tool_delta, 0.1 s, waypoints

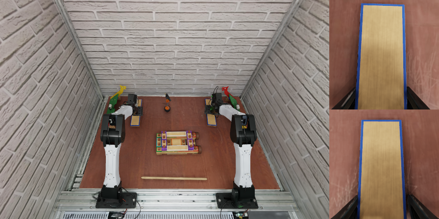R 357 885 709, 7 83 56, 99 -1 -10, 71. L -211 888 699, -1 83 55, 100 1 0, 63. Camera 903, 0 78 63, 100 0 0

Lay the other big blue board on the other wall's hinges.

R501501500500500500459 L508500487501499500459
